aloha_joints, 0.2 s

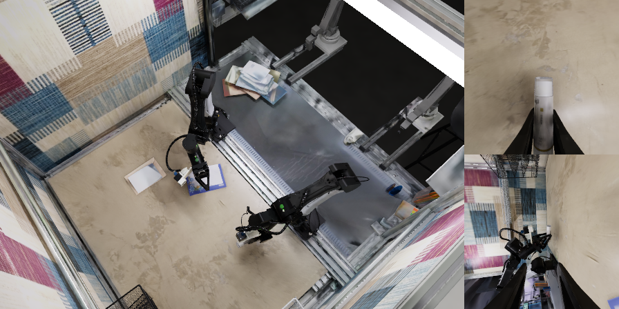R joints 36 87 18 58 -35 84, 231 -14 134, 30 94 -16, -6 -15 -99, 46. L joints -15 47 22 -29 -3 -3, 221 253 59, 55 -10 -83, -19 -98 -2, 24. Camera 485 467 1491, -28 -35 -89, -77 63 0
[-0.262, 0.824, 0.381, -0.513, -0.056, -0.052, 0.26, 0.628, 1.515, 0.315, 1.012, -0.610, 1.469, 0.50]

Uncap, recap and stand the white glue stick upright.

[-0.294, 0.983, 0.592, -0.682, 0.093, 0.232, 0.14, 0.628, 1.515, 0.315, 1.011, -0.610, 1.469, 0.49]
